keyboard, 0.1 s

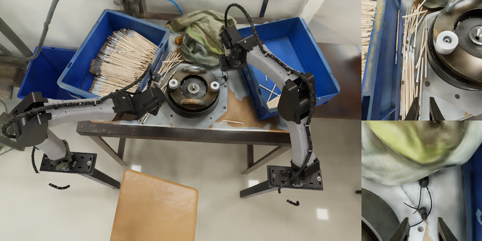R 211 932 604, -6 95 31, 99 1 15, 36. L -95 886 436, 23 73 64, 91 7 -40, 15. Camera 992, 1 93 36, 100 -1 0

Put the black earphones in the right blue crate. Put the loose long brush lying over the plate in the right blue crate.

L> d2 f15 w3 x1
